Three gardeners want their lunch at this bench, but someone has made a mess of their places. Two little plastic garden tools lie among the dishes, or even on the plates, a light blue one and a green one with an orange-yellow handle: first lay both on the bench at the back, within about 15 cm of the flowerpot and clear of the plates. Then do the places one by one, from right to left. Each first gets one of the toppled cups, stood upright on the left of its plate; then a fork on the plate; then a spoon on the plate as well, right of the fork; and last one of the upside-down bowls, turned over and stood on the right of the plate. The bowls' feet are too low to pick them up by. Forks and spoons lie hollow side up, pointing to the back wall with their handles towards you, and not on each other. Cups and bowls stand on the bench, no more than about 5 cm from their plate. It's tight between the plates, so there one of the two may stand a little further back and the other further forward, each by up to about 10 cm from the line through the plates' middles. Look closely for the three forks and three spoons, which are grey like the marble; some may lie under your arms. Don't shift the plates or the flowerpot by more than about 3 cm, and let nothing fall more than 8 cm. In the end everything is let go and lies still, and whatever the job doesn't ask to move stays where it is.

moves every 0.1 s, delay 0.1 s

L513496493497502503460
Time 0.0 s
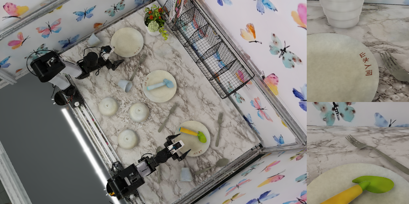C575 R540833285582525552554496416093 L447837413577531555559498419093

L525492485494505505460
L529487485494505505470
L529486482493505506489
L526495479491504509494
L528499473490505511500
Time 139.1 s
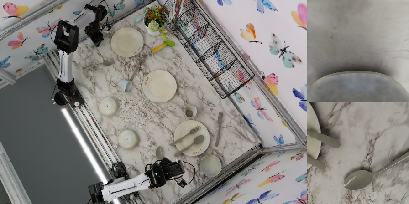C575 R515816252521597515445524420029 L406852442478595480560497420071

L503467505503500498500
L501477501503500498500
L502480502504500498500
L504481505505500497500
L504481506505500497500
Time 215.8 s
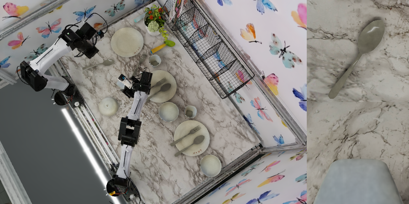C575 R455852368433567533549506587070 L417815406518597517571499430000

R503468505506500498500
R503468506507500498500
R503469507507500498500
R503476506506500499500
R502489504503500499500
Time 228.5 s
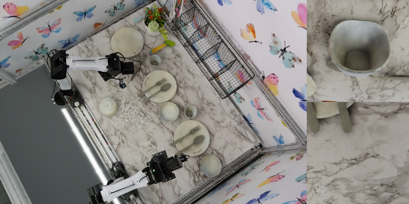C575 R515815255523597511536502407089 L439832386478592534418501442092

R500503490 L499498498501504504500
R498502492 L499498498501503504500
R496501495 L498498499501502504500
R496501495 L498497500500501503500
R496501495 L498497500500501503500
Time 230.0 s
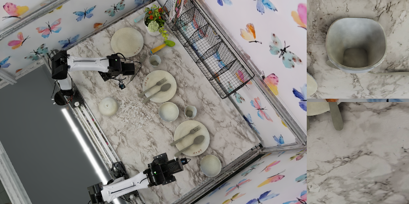C575 R515816253522597510535501406089 L439831385476591535416499445092

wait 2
L498512504
L496523508500502500500
L493534512
L493539515500502499500
L497539516
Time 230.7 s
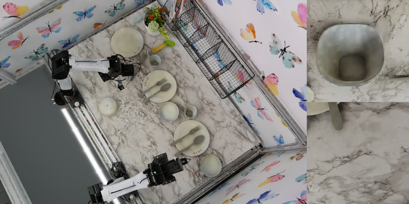C575 R515816253522597510535501406089 L436839387474590535415496447092

L500539515501501496500
L501536513501501496500
L501534512501500497500
L501527510501500497500
L501522509501499497500
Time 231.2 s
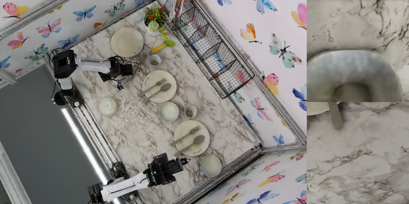C575 R515816253522597510535501406089 L435852391475590535414496448092

L500515507
L499511506
L498508504500499499495
L496506503500499499495
L495506503500499500490
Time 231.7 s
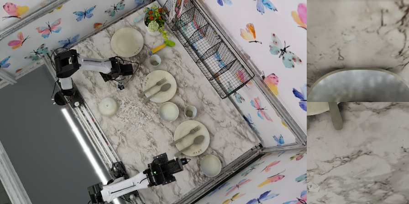C575 R515816253522597510535501406089 L436855392478591536414499449088

L495505503500499500490
L495504503500499500490
L496503502500499500490
L498501501500499500490
L500500500500500500490
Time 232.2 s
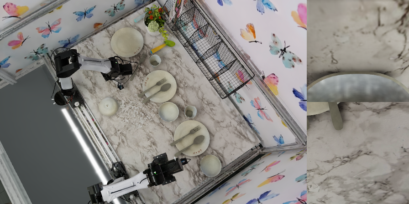C575 R515816253522597510535501406089 L435856392477591536415498448071

L500500500500500499490
L500500500500500499495
L500500500500500499495
L500492500500500499495
L500484500500500500505
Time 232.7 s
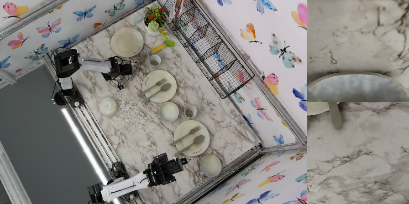C575 R515816253522597510535501406089 L434856392477590536415498448070

L500468500
L501452500
L503456500
L500470500
L494485498
L494491498
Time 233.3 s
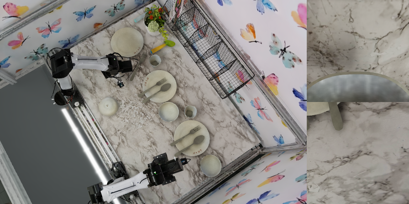C575 R515816253522597510535501406089 L436846393478591536415500448070

L497491499
L499492499
L500492500
L502493500
L502494500
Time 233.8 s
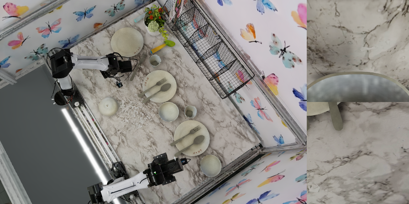C575 R515816253522597510535501406089 L434845393476590535415498448070

L502497500
hold
hold
hold
L501497508498493495500
L501493517496487490500
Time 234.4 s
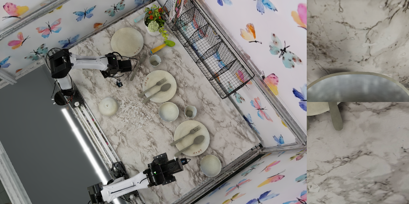C575 R515816253522597510535501406089 L435844393476591535415498447070

L502491524495482486500
L505490526495481484500
L508493524495481482500
L510496523494481482500
L512497524495481481500
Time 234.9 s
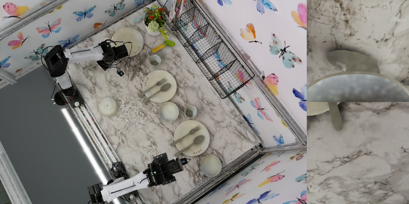C575 R515816253522597510535501406089 L432840404483596524431507428070

L514497525495481480500
L516497527496481479500
L517497528497480478500
L518496530497480477500
L519496531498480477500
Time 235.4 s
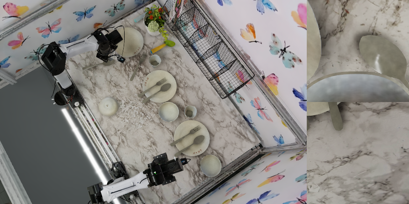C575 R515816253522597510535501406089 L433839415497599517455513412070

L520496534498481476500
L521497536499481476500
L522498537499481476500
L522499539499481476500
L523500540498482476500
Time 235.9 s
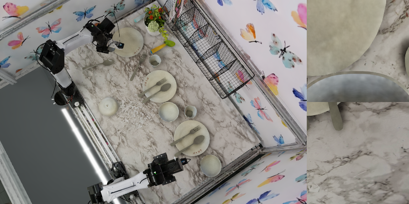C575 R515816253522597510535501406089 L433837427515597516482519403070

L522501542498482475500
L522501543499482475500
L522499544500482474500
L522498546500483474500
L522498547501483473500
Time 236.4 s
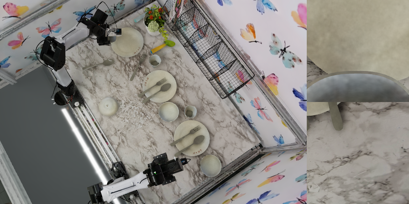C575 R515816253522597510535501406089 L434838441533592520511517402070

L520499548501483472500
L520499548502484472500
L518502546502485472500
L516506544502485472500
L512511540502486471500
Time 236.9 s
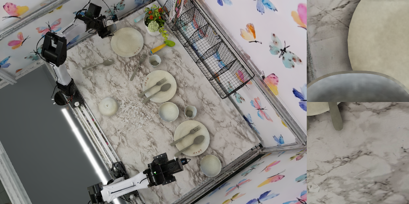C575 R515816253522597510535501406089 L435838457550581530537511408070

L510515537502487471500
L511510528502491477500
L512509522504494481500
L513507516505497483500
L511511513505498485500
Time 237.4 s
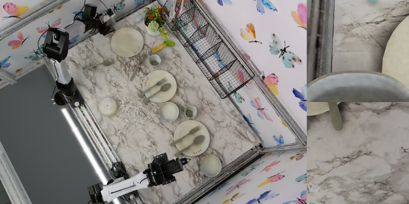C575 R515816253522597510535501406089 L435844465560571538552501415070

L507514512504498487500
L507512510504499490500
L508509508504501492500
L509507507505502493500
L508509505504502493500
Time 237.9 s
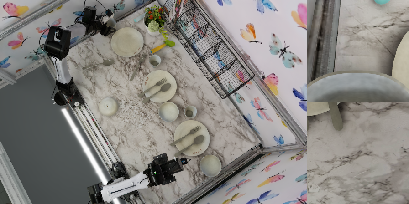C575 R515816253522597510535501406089 L435849467563567540555499416070

L507511504503502494500
L507511503503502494500
L506508503503502495500
L506505503503502495500
L506503503503502495500
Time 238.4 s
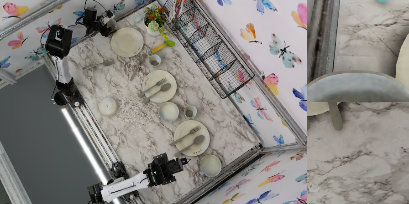C575 R515816253522597510535501406089 L435851467563566540555499416070

L506503503503502495500
L506504503503502495500
L505503503502501495500
L504499503503501496500
L503498503502500498500
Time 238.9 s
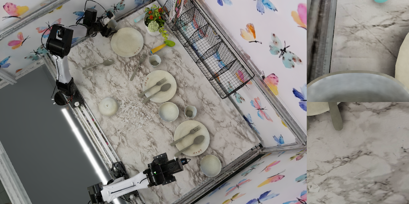C575 R515816253522597510535501406089 L436852467566564540554497416070

L502498502
L501498502
L501498501
hold
hold
